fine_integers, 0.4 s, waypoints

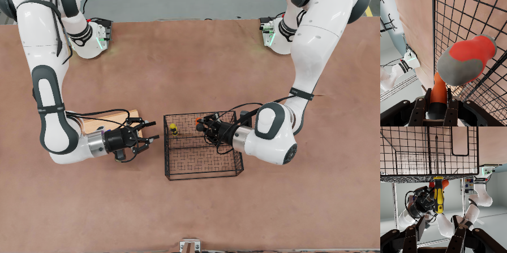R 567 -110 245, -27 96 -7, -96 -27 3, 52. L 532 61 200, -47 -69 -55, 66 13 -74, 32. Camera 858 30 1040, -36 -1 -93, 1 100 -2
56705,-10968,24536,-14560,11354,13887,5191,53193,6098,19995,-14124,-23248,14723,3184

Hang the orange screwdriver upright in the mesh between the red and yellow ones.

56705,-10968,24537,-14584,11355,13866,5158,53519,5549,19903,-14283,-23265,14860,25
